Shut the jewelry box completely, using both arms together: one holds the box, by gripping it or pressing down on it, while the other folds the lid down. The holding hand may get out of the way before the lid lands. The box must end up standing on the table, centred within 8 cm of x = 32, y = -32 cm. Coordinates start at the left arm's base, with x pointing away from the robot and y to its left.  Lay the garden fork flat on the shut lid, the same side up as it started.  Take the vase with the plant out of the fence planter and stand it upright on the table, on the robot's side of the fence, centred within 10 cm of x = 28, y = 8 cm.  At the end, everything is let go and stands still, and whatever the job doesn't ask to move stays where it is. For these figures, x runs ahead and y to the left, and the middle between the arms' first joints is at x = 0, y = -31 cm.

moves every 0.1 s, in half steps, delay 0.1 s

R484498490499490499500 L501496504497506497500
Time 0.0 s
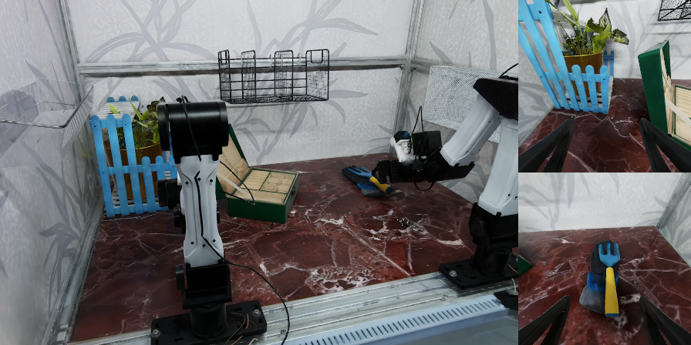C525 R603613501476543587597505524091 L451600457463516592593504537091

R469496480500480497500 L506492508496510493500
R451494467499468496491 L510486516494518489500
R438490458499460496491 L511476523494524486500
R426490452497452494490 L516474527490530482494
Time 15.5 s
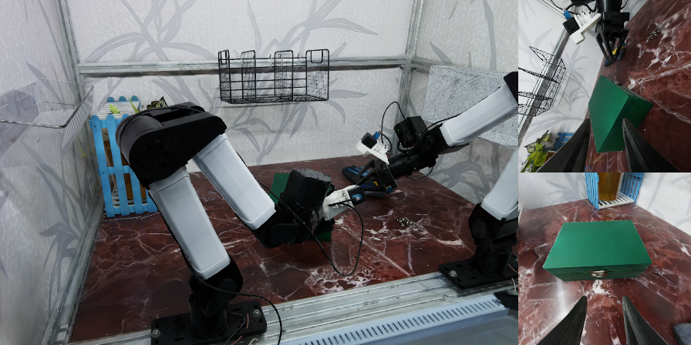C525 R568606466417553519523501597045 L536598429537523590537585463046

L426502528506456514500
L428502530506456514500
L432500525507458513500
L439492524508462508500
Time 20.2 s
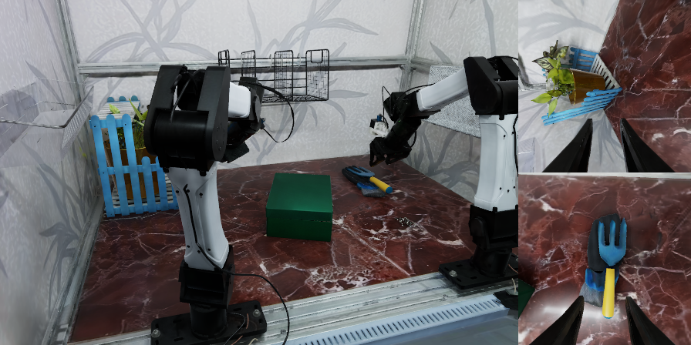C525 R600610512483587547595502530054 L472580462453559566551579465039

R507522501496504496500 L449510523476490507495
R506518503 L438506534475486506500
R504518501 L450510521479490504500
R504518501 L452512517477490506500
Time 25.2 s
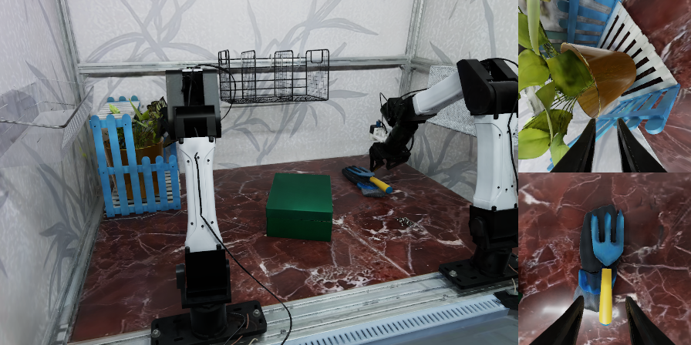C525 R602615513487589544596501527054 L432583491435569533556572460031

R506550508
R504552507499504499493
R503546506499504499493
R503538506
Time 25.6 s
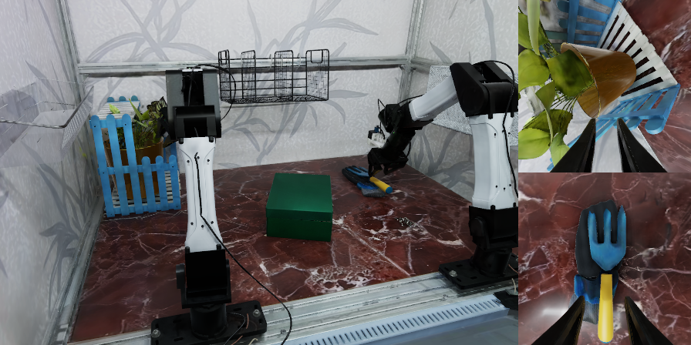C525 R601620515487589544597501526051 L432583491435569533556572460031

R503528503
R503524503
R504524501
R504528501
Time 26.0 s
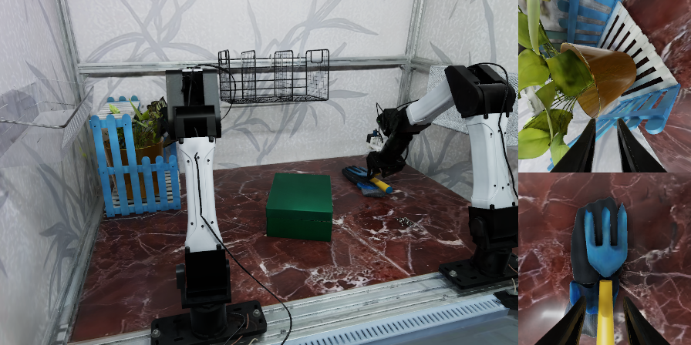C525 R601625517487589545597501525047 L432583491435569533556572460031

R501526501
R503524503
R503516500501500499474
R504510499501502499474
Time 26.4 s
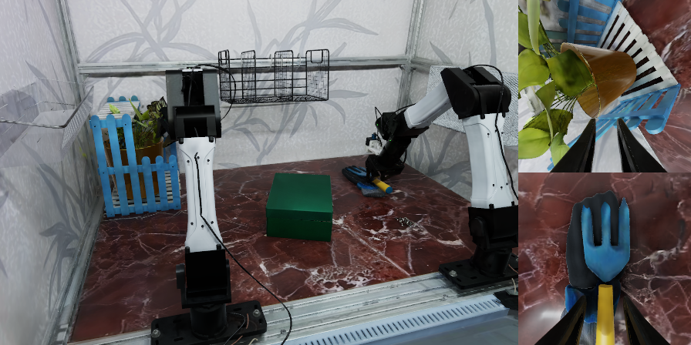C525 R601628517488589544597501525041 L432583491435568533556572460031

R503506497501500499486
R504508493
R504510493
R506510492
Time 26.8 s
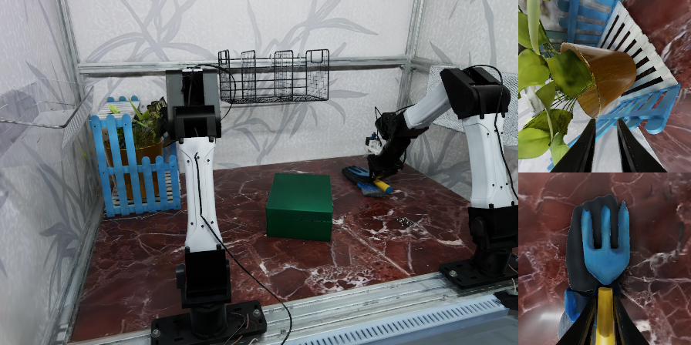C525 R601628518487588545597501525022 L432583491435568533556572460031

R506510492497500497478
R504508493497500497478
R503506494499500499481
R503504494499500499481
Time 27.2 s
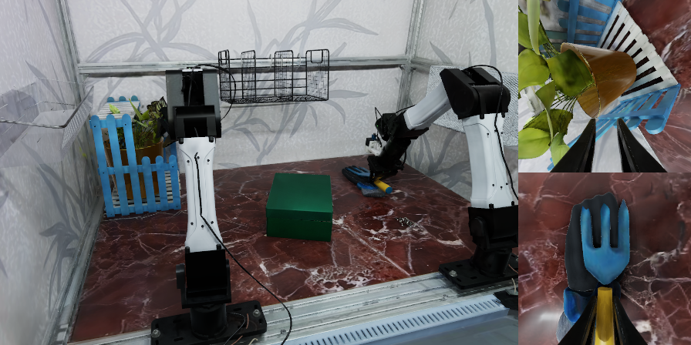C525 R601628518488588545597501525020 L432583491435568533556572460031

R503504494497500497481
R503504494
R503504494
R503504494
R503504494
R503504494
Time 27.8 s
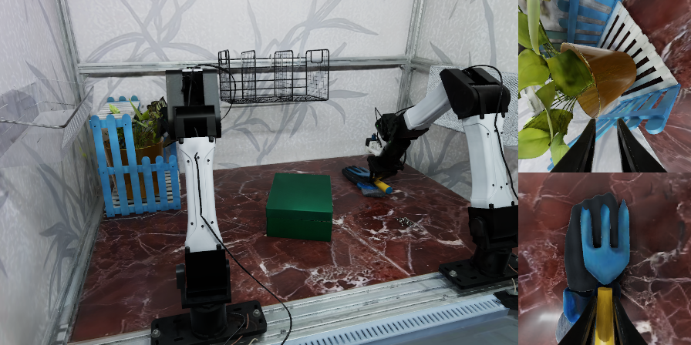C525 R601628518488588546597501525020 L432583491435568533556572460031

R503504494
R503502494
R501502496
R501502496
R501502496
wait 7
R499480496
R497460494
R484434484
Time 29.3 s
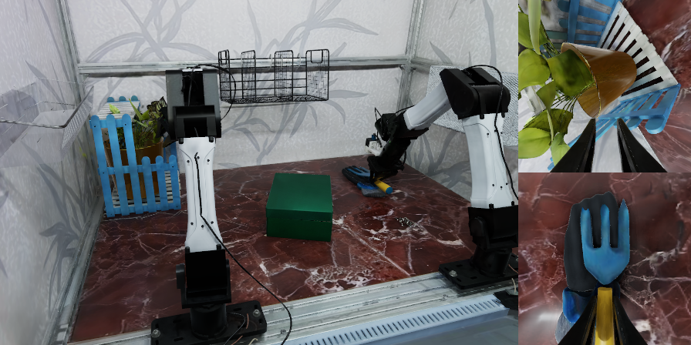C525 R601628518489589545597500524020 L432583491435568533556572460031

R475412477501502501490
R452388469507502504490
R429372469511504508490
R412360472518506510490
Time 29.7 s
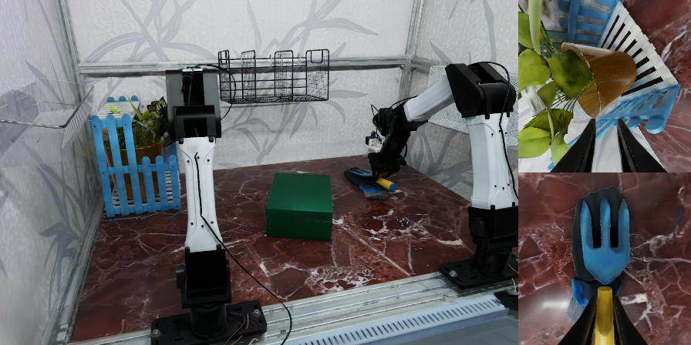C525 R599622509493593536597498525020 L432583491435568533556572460031

R407354474523508511490
R411376473524510513490
R419400473521512513490
R428422479520512514490
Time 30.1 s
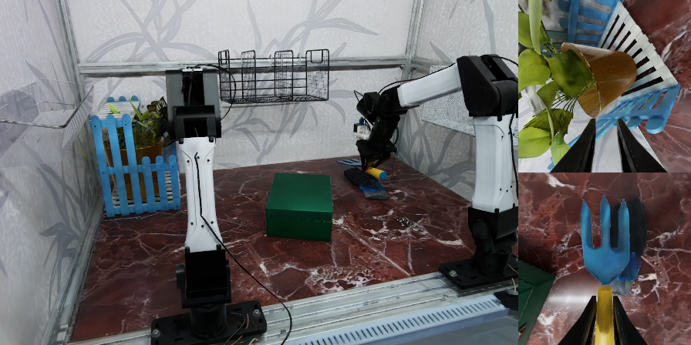C525 R587610500493593537596496526020 L432583491435568533556572460031

R428434482520512514490
R421434483523512517490
R414432482524512518490
R410432480525512520490
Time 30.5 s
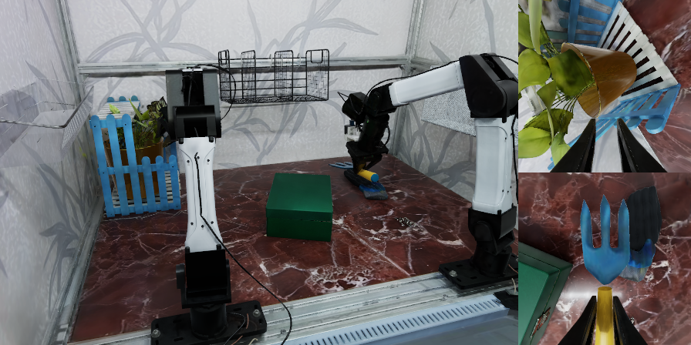C525 R578607491497594535597494525020 L432583491435568533556572460031

R410436480524514521490
R410436480524514521490
R432438500523514523490
R431442499523514523490
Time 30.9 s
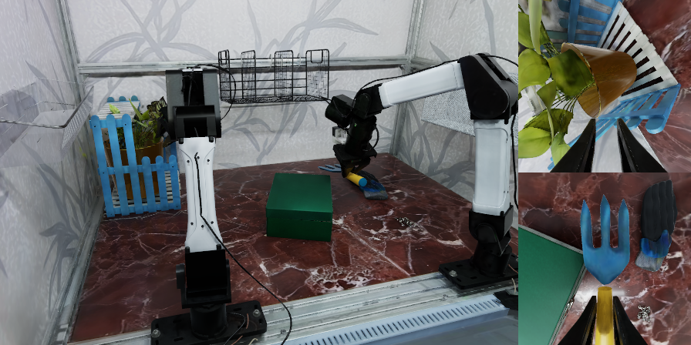C525 R567606481498593536597493524020 L432583491435568533556572460031

R425448493521514521490
R411450482520512520490
R419456490518508521490
R422468490514510520490
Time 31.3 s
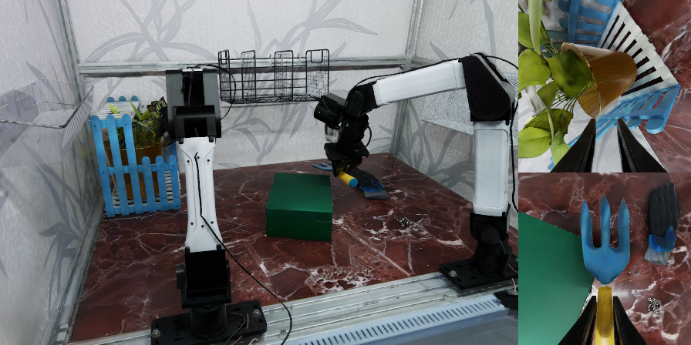C525 R557602474498592540597493522020 L432583491435568533556572460031

R426476486513512518490
R417476482514512517490
R410480474513510518490
R415484480513510518490
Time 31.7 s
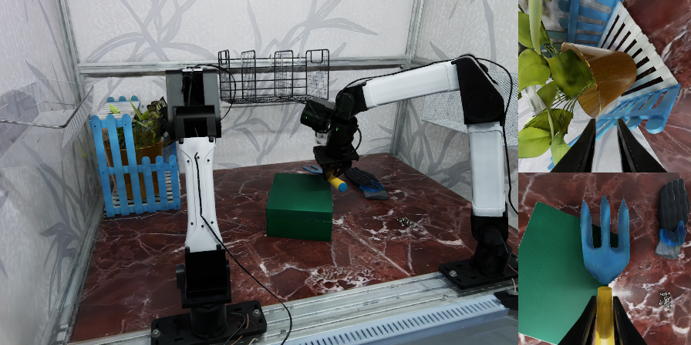C525 R550602468499591540598492521020 L432583491435568533556572460031

R426488489511512520490
R443486500511510520490
R448484504511510520490
R448482507513508521490
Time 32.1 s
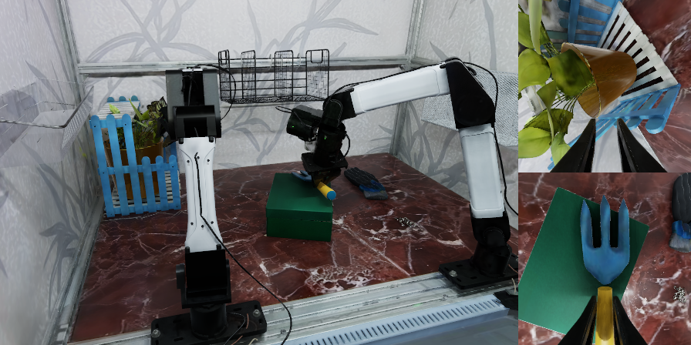C525 R543604462499591541598492520020 L432583491435568533556572460031

R445482507513506521490
R445484504511504520490
R445482507511504520490
R446482508511504520490
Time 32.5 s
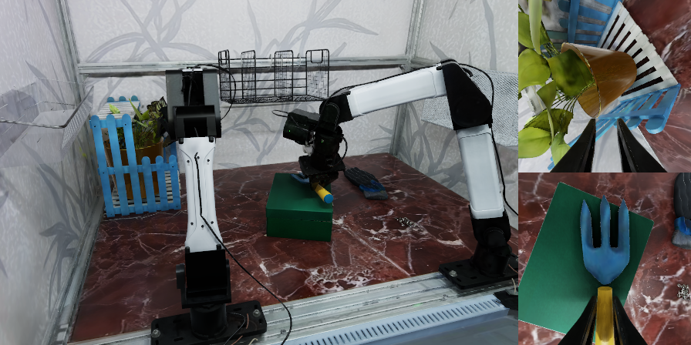C525 R541606460500591541598492518020 L432583491435568533556572460031

R448484507510504521490
R448484504510504521490
R450484507508504520490
R452482511508504520490
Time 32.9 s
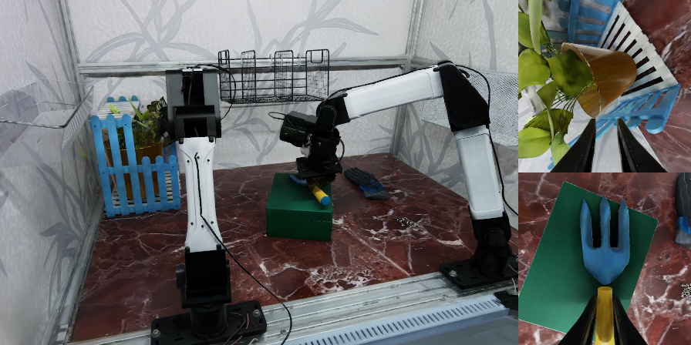C525 R539606459500590543598492517020 L432583491435568533556572460031

R456482513507502521490
R459480513507502521490
R460480511506502520490
R460480511506502520490
R463482511507502518490
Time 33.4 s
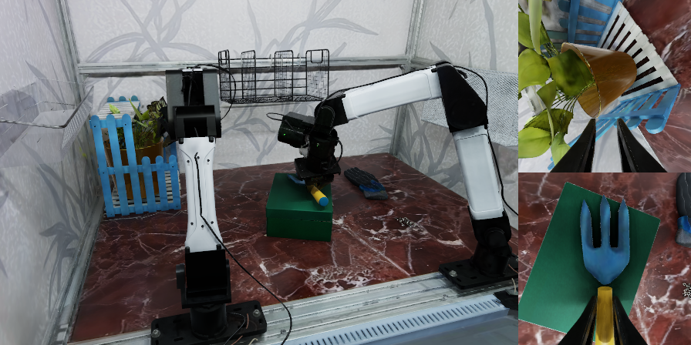C525 R538606459500590543598492517020 L432583491435568533556572460031

R469486508506502517490
R479492504503500511490
R489494503501500507490
R496496501
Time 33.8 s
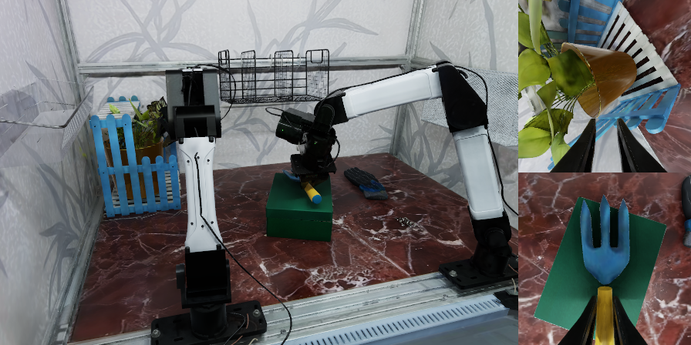C525 R534604460494589546599498516020 L432583491435568533556572460031

hold
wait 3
R501504499
R501510499
R501510499
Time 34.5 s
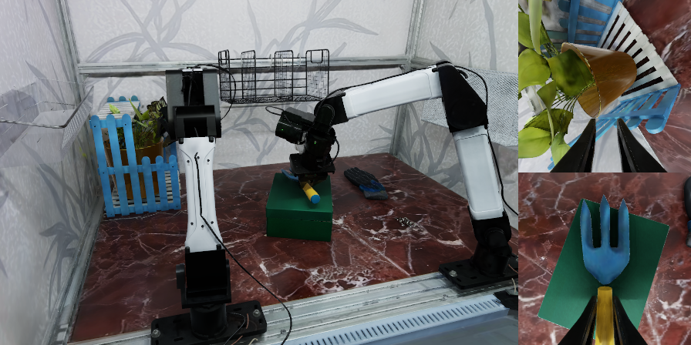C525 R533604460493589546599500516020 L432583491435568533556572460031

R504518499
R507524499
R508526497
R507526499
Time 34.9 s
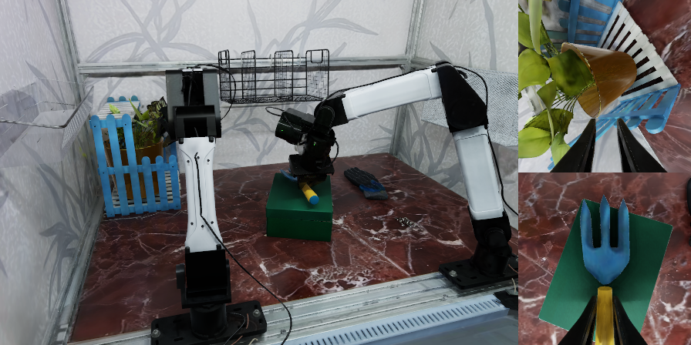C525 R533605461492588546599501516020 L432583491435568533556572460031

R506526497
R507526499
R508530497
R507532499
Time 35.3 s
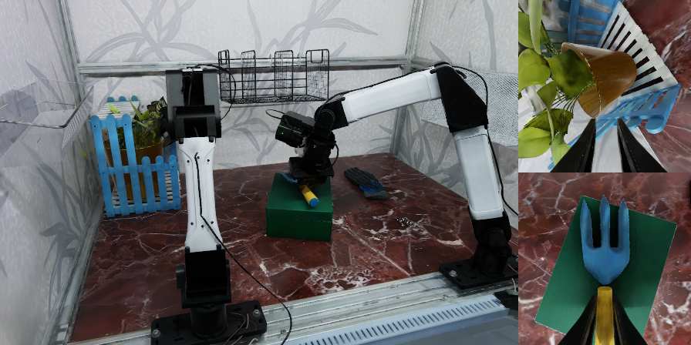C525 R533607461491588546599501516020 L432583491435568533556572460031

R507530496
R506530497
R508534497497500494490
R510536496499500493490
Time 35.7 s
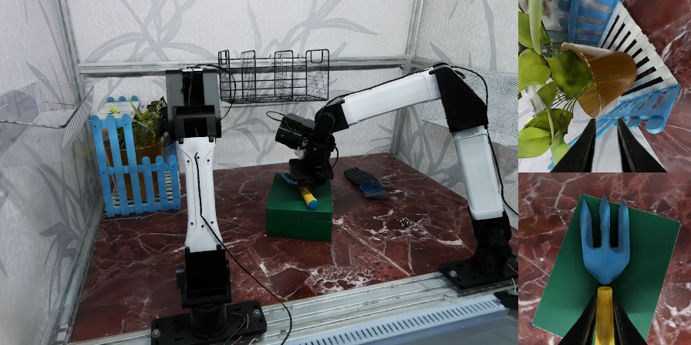C525 R532608461491588547599502516020 L432583491435568533556572460031

R510534496497500492490
R511532494497500492490
R511532494497500492490
R511532494497500492490
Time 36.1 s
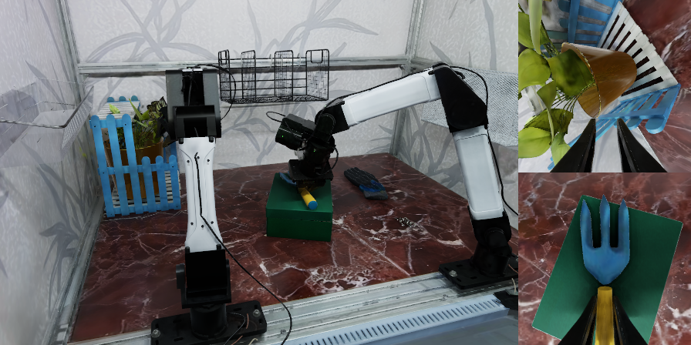C525 R532609461490588547599503516020 L432583491435568533556572460031

R511532494497500492490
R500500500500500500490
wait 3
R500500500500500500514
hold
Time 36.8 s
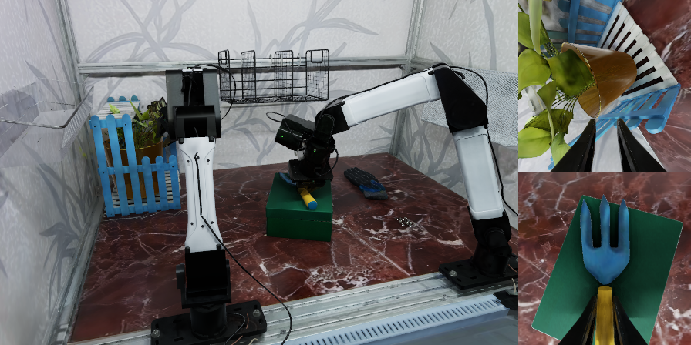C525 R532609461490587548599503516020 L432583491435568533556572460031

hold
R500500500500500500490
R501502499500500500490
R501500499500500500494
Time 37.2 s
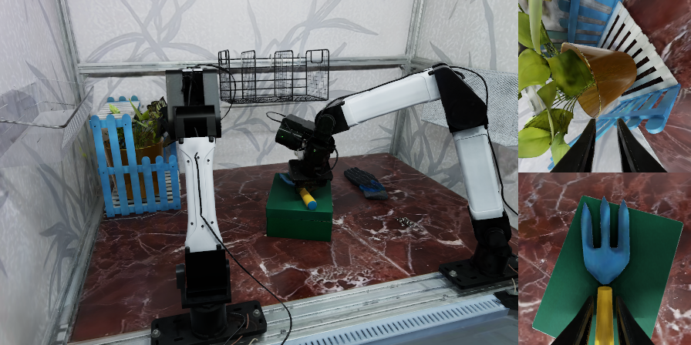C525 R532609461490587548599503516025 L432583491435568533556572460031

hold
hold
hold
R501500499500500500522
R500500500500500500522
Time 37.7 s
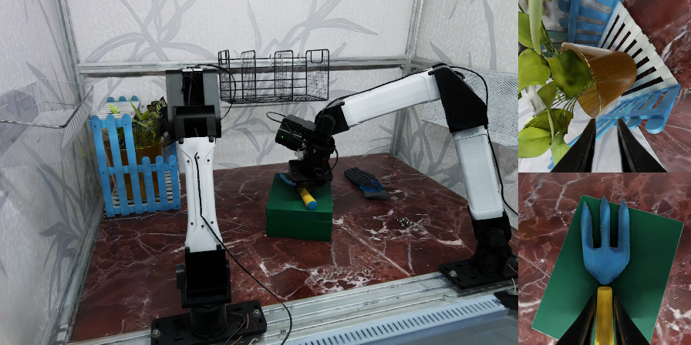C525 R532609461490587548599503516023 L432583491435568533556572460031

R500500500500500500513
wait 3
R501476501
R504452501
R518430504497500500500
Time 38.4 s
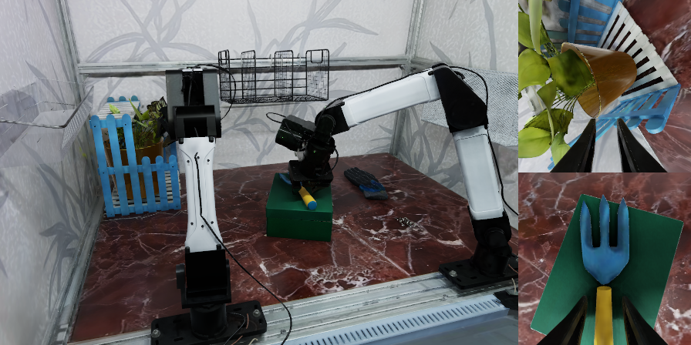C525 R532609461490587547599503516045 L432583491435568533556572460031

R530412510496502501500
R557418514493502501500
R581426521490504501500
R585440520489502500500
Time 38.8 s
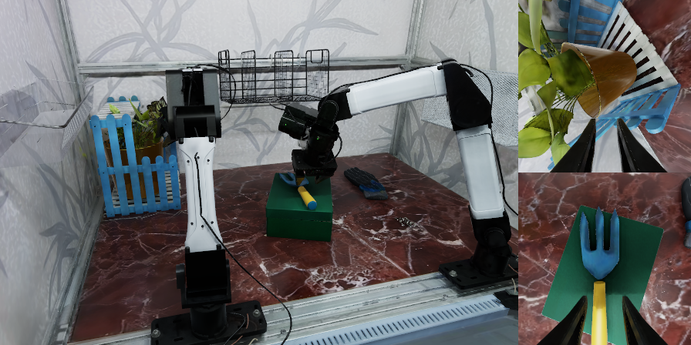C525 R536601462491589545599503514045 L432583491435568533556573460031

R589460516487502499500
R591480511484500496500
R592488513483498494500
R590496517483498497495
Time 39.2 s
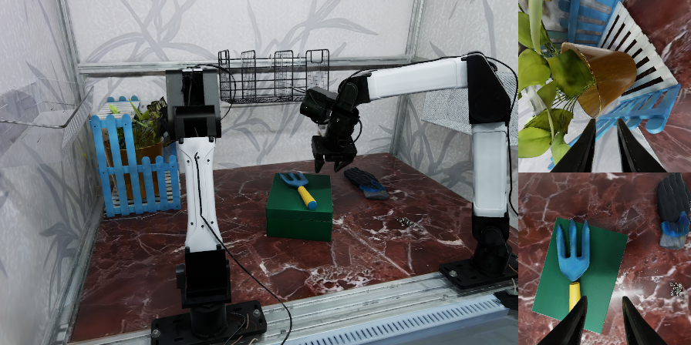C525 R549596466494591540600503509045 L432583491435568533556573460031

R586502521483498500495
R582508520483498500500
R578514524483498500495
R572518524483498500495
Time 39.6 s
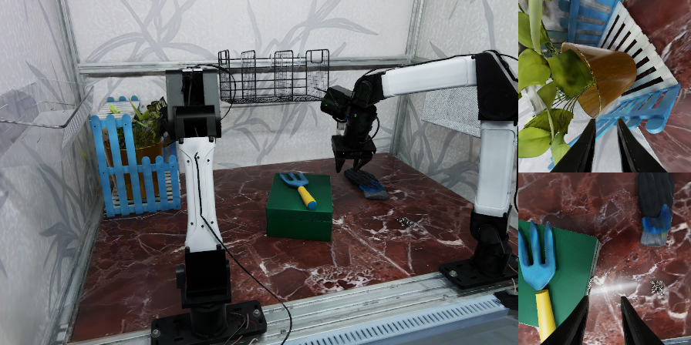C525 R564598471497595532600501505039 L432583491435568533556573460031

R574522526483496500500
R547510516489494503500
R545512517489494503494
R548516520489496503494
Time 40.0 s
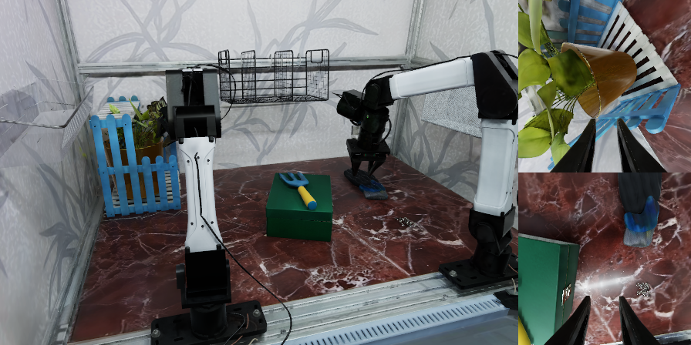C525 R576603476500597524600500502035 L432583490435568533556573460031

R559526525486498503500
R571538528484500501500
R566548527483498500500
R551548520486494500500
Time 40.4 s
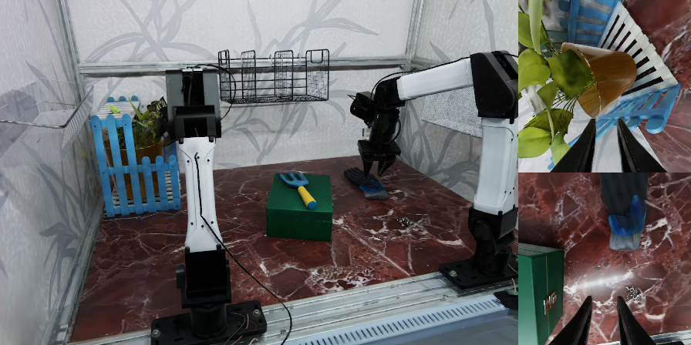C525 R584606480500598519600500499031 L432583490435568533556573460031

R540550517487494501500
R530548516492494503500
R525546514494494503500
R517534511497494503500
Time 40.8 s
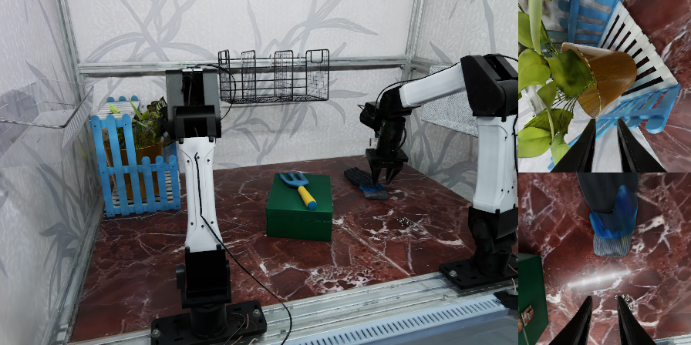C525 R593614483501599513600499498031 L432583490435568533556573460031

R514528508497494503500
R510524510497496503500
R511526508
R513526504
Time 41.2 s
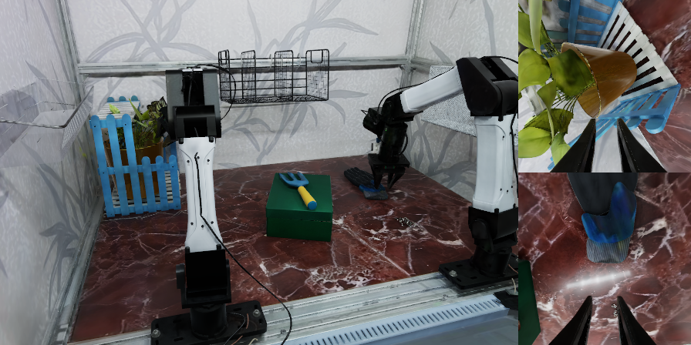C525 R595618485501599512600500499031 L432583490435568533556573460031

R511524503
R511522503
R510520504
R511522503
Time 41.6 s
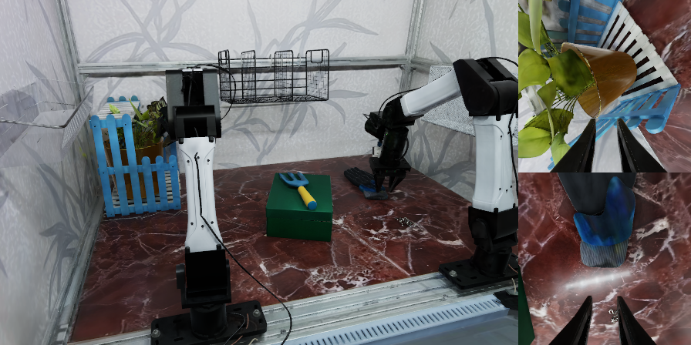C525 R597622485501599512600499499031 L432583490435568533556573460031

R507516501
R504512501
R503508500
R501506499
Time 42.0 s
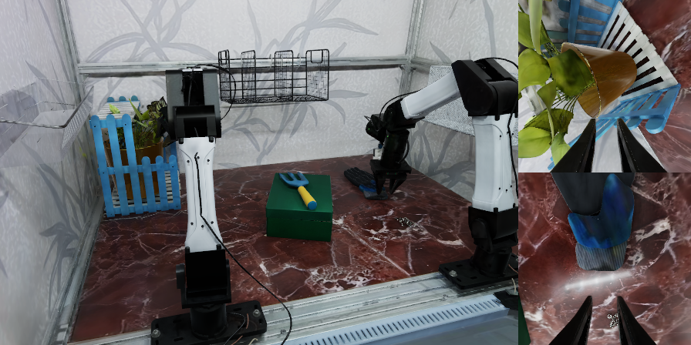C525 R598623486501599512600500499031 L432583490435568533556573460031

R503506497
R503506497494498503500
R503506497
R503504497
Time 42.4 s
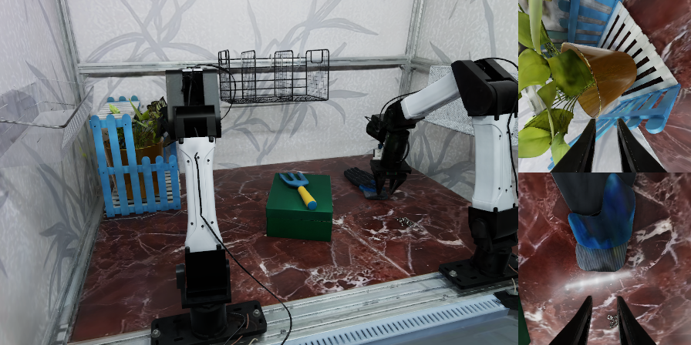C525 R598624486500599511600500500031 L432583490435568533556573460031

hold
R499496499
R500496497
hold
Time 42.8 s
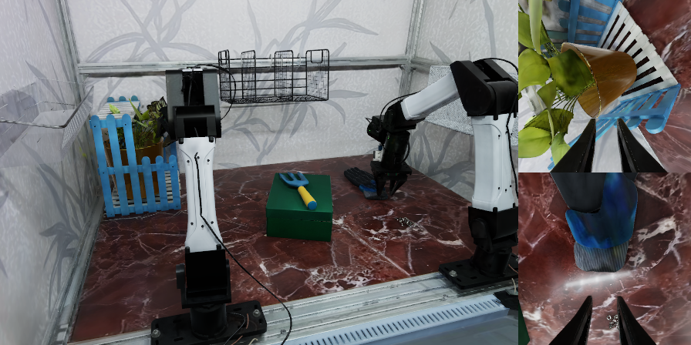C525 R598624486499599510600501500031 L432583490435568533556573460031

R499496501
R500496503
R499496504
R499496504
R499496504
R499496504
R499496504
R499496504
